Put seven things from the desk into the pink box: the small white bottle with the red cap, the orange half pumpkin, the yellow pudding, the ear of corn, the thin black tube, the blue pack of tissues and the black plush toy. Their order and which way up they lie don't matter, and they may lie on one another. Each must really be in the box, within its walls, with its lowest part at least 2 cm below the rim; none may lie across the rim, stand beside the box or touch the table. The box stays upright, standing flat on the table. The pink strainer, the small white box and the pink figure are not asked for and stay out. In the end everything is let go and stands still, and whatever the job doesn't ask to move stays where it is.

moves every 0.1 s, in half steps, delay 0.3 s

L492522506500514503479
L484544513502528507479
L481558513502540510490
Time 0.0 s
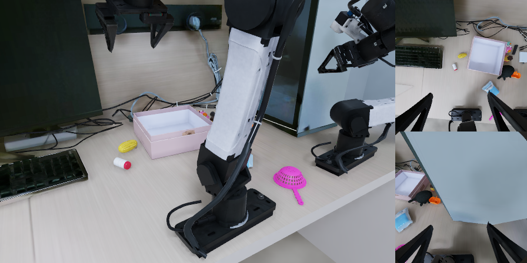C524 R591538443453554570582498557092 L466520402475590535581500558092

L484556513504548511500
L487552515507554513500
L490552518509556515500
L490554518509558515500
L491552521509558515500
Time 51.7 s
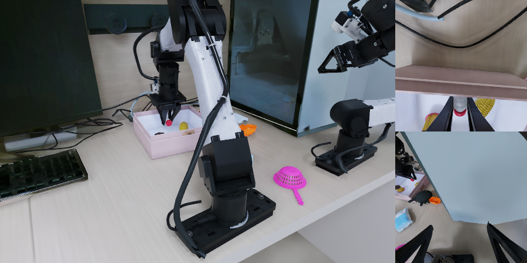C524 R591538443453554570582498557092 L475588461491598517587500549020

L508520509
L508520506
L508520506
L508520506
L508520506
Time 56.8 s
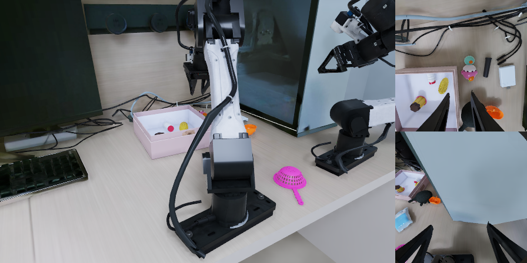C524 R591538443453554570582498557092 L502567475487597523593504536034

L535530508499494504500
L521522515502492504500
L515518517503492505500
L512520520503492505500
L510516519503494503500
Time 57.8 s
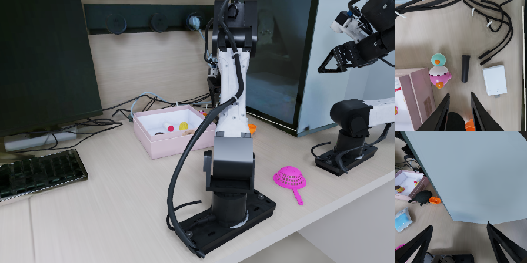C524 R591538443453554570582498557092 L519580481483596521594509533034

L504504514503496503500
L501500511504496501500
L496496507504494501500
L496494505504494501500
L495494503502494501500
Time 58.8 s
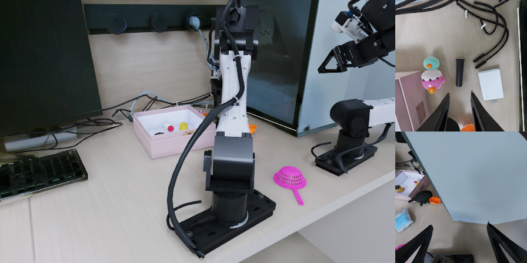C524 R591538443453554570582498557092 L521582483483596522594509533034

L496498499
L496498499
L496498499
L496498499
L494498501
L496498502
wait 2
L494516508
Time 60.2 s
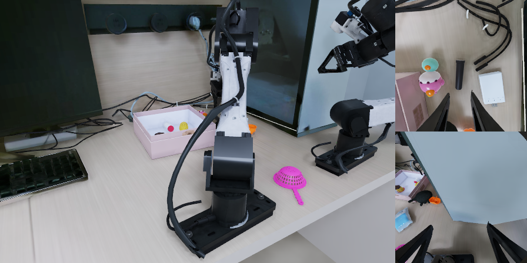C524 R591538443453554570582498557092 L521585484482596522593510535034

L486508514
L486508514
L484514513
L483520512498502499500
L483524512
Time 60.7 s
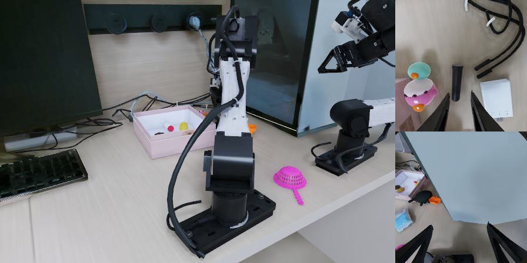C524 R591538443453554570582498557092 L521590486482596521593510535034

L484528507
L486528499494502498500
L487528494493502499500
L487528494493502499500
L487528494493500499500
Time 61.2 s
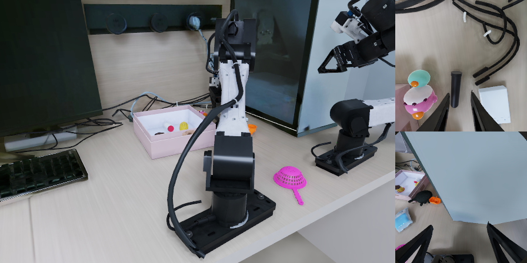C524 R591538443453554570582498557092 L520590489482596523593509535034

L486528491493500499500
L486528491494500498500
L486528491494500498500
L486528491493500499500
L488528490491502498500
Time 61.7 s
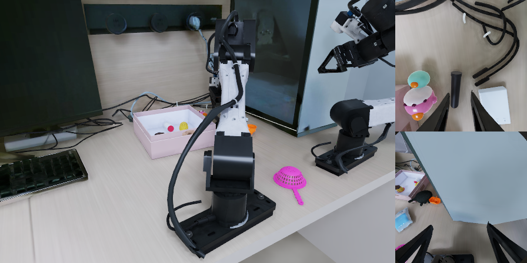C524 R591538443453554570582498557092 L520590489482596523593510535034

L488528490491502498500
L486528491493500499500
L486528491493500499500
L488528490491500498500
L488528490491500498500
L486528491493500499500
L486528491494500498500
L488528490494500498500
L488528490491500498500
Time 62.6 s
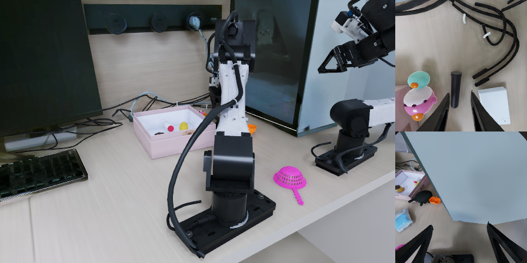C524 R591538443453554570582498557092 L520590490481596523593510535034

L486528489491500498500
L488528490491500498500
L488528490491502498500
L488528490493502499500
L488528490493500499500
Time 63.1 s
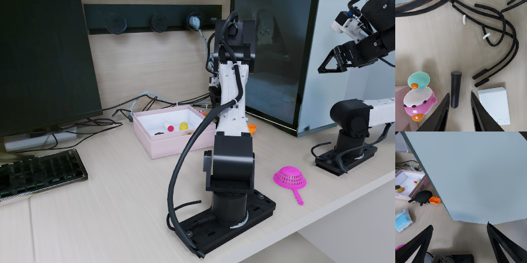C524 R591538443453554570582498557092 L520590490482595523593509535034

L487528487491500498500
L487528487491500498500
L495508493493500499508
L501488498491500498508
L497486503494508501500
L493486512503514503500
L489492507502512501500
L484496500499510502500
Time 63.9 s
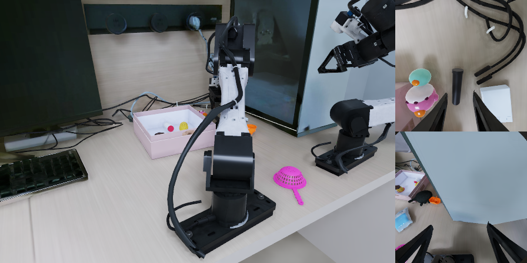C524 R591538443453554570582498557092 L520590488481596519593512534041

L484496497499506502500
L485496496
L485496496
L485496496
L485496496
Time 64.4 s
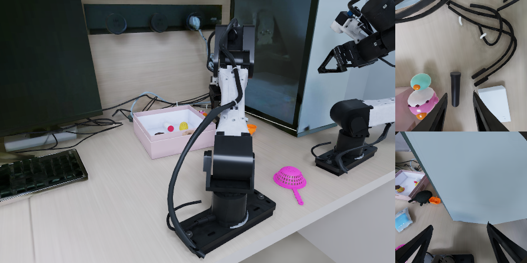C524 R591538443453554570582498557092 L520590490481596521595512530041

L485496496
L485496496
L485494496
L485494496
L487492497
L493492496
L493492496
L494490498
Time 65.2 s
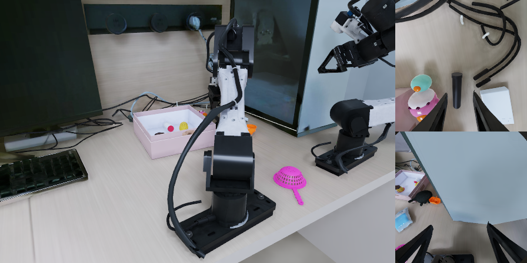C524 R591538443453554570582498557092 L519590490481596521595512530041

L493488499
L493488499
L493488499
L493488499
L493488499
L493488499
L493488499
L494486501
L496484502
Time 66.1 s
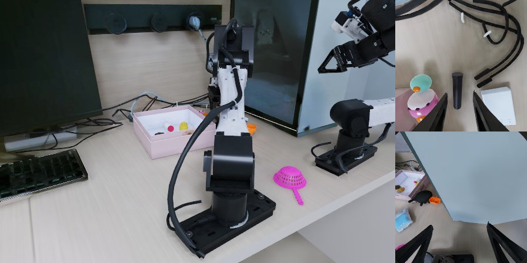C524 R591538443453554570582498557092 L519591490481596520595513529041

L499482502
L502482501
L502480504
L502480504
L502478504
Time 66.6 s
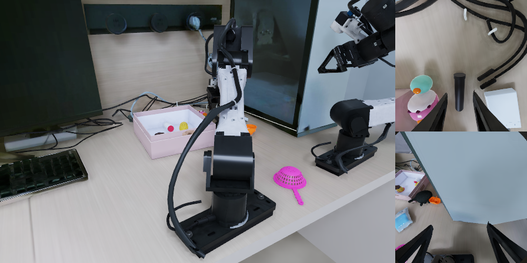C524 R591538443453554570582498557092 L518592489481596519595513529041

L501486506
L499494507
L496498507
L497500503
L496504505
L497508503
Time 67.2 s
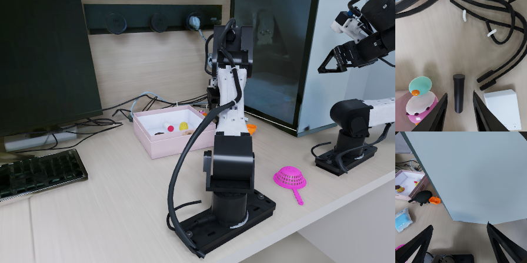C524 R591538443453554570582498557092 L518592490481596520595513529041

L496512505
L499512502
L498512499
L500514497
L500512497
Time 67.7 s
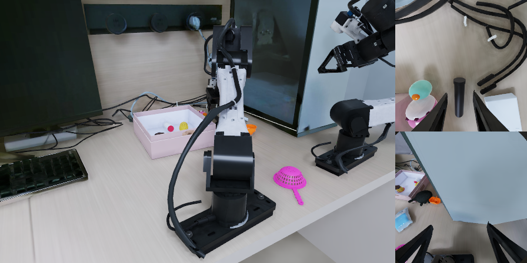C524 R591538443453554570582498557092 L517593491481596522595512529041

L501512496
L500512497
L500512497
L501510498
L501510498
L501510498
L501510498
L501510498
L501510498
L501510498
L501510498
L501510498
L501510498
L501510498
L501510498
L501510498
L501510498
L501510498
L501510498
L501510498
L501510498
L501510498
L501508498
L501506498
hold
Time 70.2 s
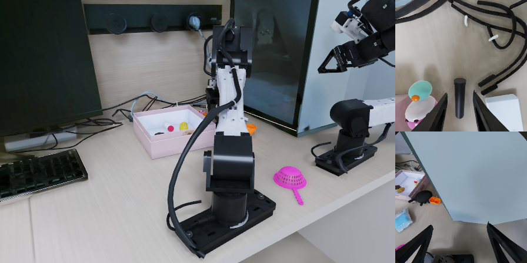C524 R591538443453554570582498557092 L517593491481596521595512529041

hold
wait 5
L500502500498500499460
L500502500498500499460
L500500500500500500484
L501498498498500499484
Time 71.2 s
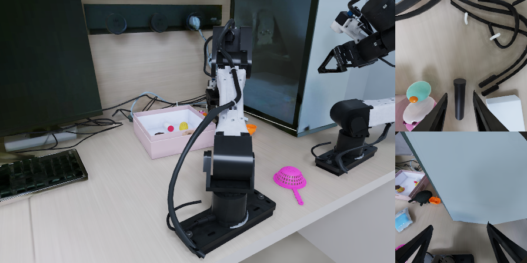C524 R591538443453554570582498557092 L517594491481596521595513529029

L503498497498500499485
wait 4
L502470504504500498490
L502438510508500499490
L503396513520504498490
L504358521535508498490
L496326507535514495490
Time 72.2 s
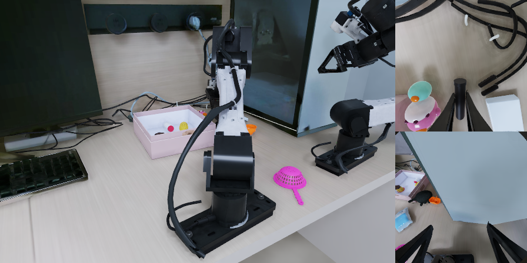C524 R591538443453554570582498557092 L517593490481596520595513529017

L496342502528512497490
L490344497524514496490
L477390468514516499490
L462414448508516499490
L454416439510516500490
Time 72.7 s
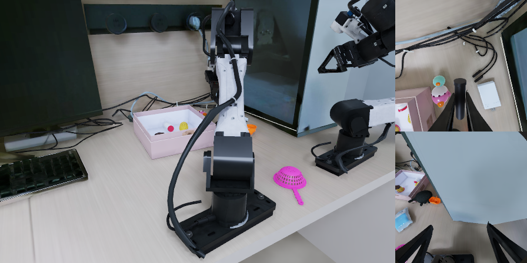C524 R591538443453554570582498557092 L516575492483593534596508526016

L451428440510518500490
L452444435510520500490
L455460432508520499490
L457466429507520501490
L460468429509520502490
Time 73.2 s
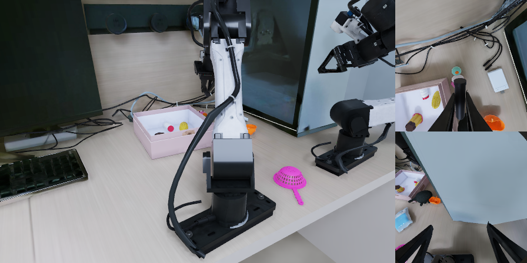C524 R591538443453554570582498557092 L506567482486592536598507519016

L462466430510522500490
L459468430510522500490
L458470432509522502490
L459472433509522502490
L464482437507522501490
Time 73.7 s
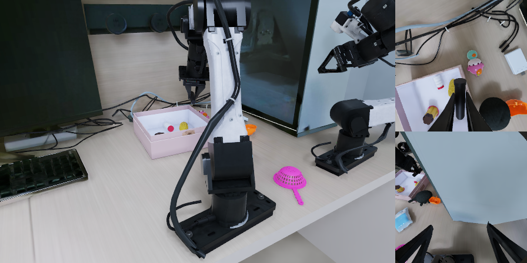C524 R591538443453554570582498557092 L495568467489592537599507510016

L466492441507522501490
L467500445504522501490
L482520459500524497490
L492534478497524495490
L503542490495522493490
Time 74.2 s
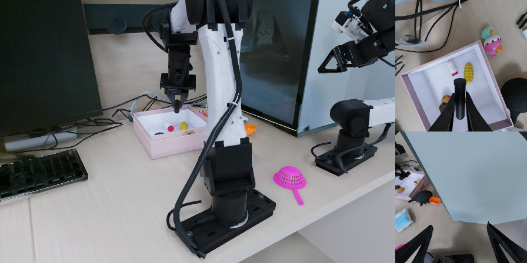C524 R591538443453554570582498557092 L484572452493593536600507502016

L507540495495518493490
L508542494492512494490
L508534499495508496490
L507532501497506495490
L507528501497504495490
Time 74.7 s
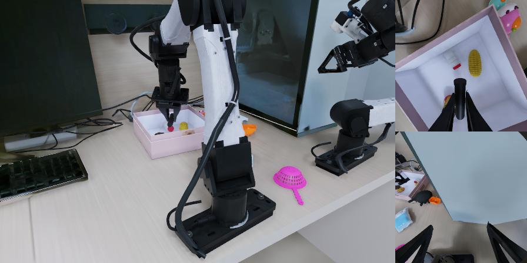C524 R591538443453554570582498557092 L481581448499595531600504492016

L507522501497504495490
L506516499
L504512501500502497490
L504512501500502497490
L506514499498502496490
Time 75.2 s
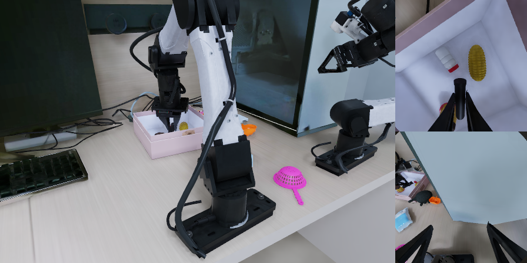C524 R591538443453554570582498557092 L481588447501596527599502489016

L506514499
L504506501
L504500501
L506498499
L506496499
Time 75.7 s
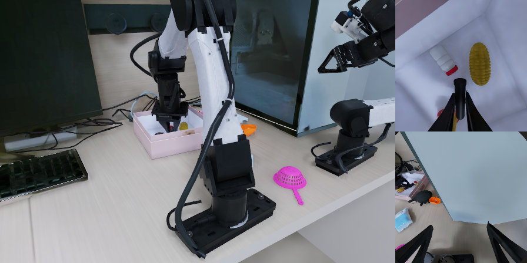C524 R591538443453554570582498557092 L481591447502597525599501489016

L506498499
L506496499
L506496499
L506496499
L506496499
L506496499
L506498499
L503496500
L502496501
L500494503
L500494503
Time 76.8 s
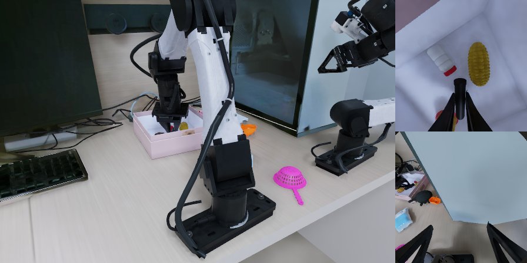C524 R591538443453554570582498557092 L482592447503597525599500488016

L500494503
L500494503
L500494503
L500494503
L499494502
L499494502
L499494502
L499496502
L499496502
L499496502
L499496502500500500515
L499496502500500500515
L499496502500500500512
L499496502
L499494502
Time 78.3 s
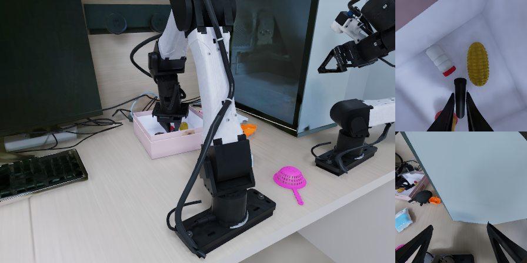C524 R591538443453554570582498557092 L482592447503597525599500488024

L497494503
L498494506
L498494506
L498494506
L498494506
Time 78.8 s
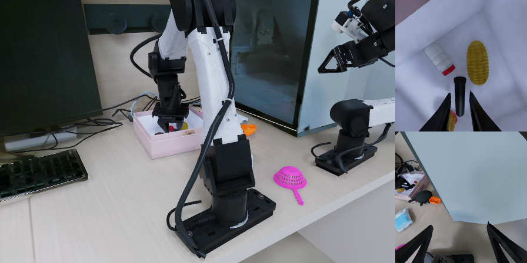C524 R591538443453554570582498557092 L482592447504597525599499488029

L498494506
L498494506
L498494506
L498494506
L498494506
L499496504
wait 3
L496478507500500500540
L495456516500500500540
L492424522502508504538
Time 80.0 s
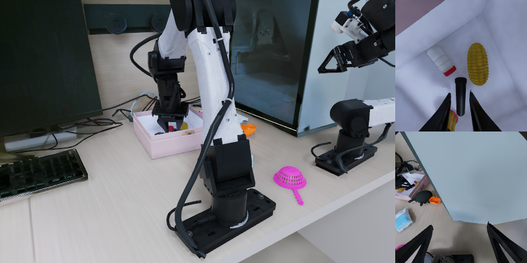C524 R591538443453554570582498557092 L482591448503597525599500488030

L493406518501516508521
L515396510500528516510
L537390505501536521500
L557410497502540523500
L568432493504538524500
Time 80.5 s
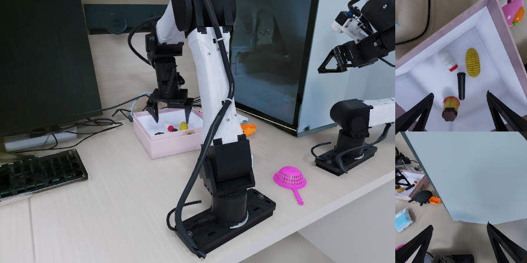C524 R591538443453554570582498557092 L482580449505598521599498485089

L564458485501532521500
L567474478496528520500
L571488470494528521500
L569498466492526519500
L569504463491526521500
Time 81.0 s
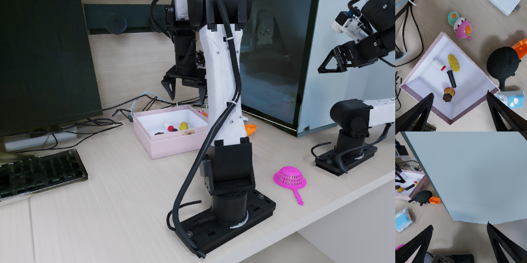C524 R591538443453554570582498557092 L495565449501598522592508461089

L565506465492524519500
L561508467492522519500
L538506472495514516500
L522518479496510515500
L515526484497508513500
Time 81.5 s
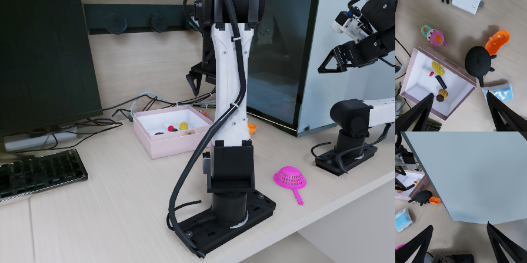C524 R591538443453554570582498557092 L512563445497598519582514444089

L512530489496506512500
L513530490497506510500
L509530492497506510500
L507534488494504511500
L506534489492504509500
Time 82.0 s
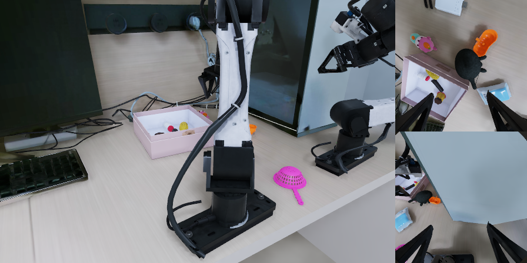C524 R591538443453554570582498557092 L518565444493598518576517437089

L506536489492504509500
L508540491492504509500
L504540488492504509500
L500536487491502508500
L496532486491500508500
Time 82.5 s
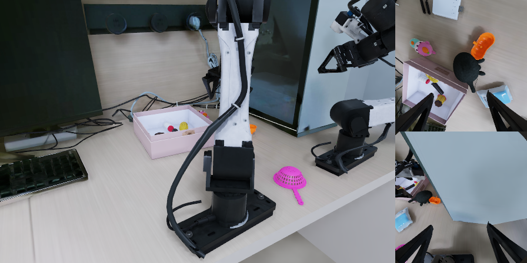C524 R591538443453554570582498557092 L521566444492598520574519435089

L496530486492500506500
L496528486492500506500
L496528486492500506500
L497528487492500506500
L497528487492500506500
L497528487492500506500
L497528487492500506500
L497528487492500506500
L496524489495500506500
L497514495
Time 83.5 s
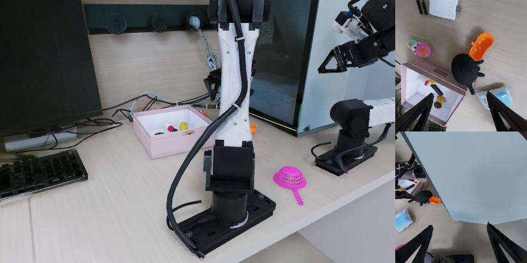C524 R591538443453554570582498557092 L522568444492598519573519434089

L497504497
hold
hold
hold
L502530507494500501500
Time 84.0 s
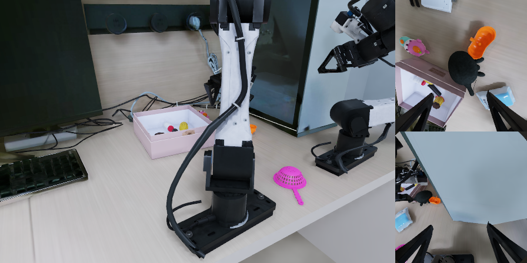C524 R591538443453554570582498557092 L521571443489598517572519433089

L506552512492498501500
L506564512487498500500
L505544507490498500500
L504532508494496501500
L506524512497496500500
L506526512
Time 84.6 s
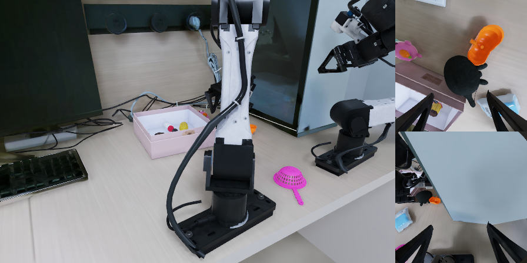C524 R591538443453554570582498557092 L522579444489599512572516432089

L503522513498496499500
L501514514
L503512513498496499500
L501512514
L503510515498496499500
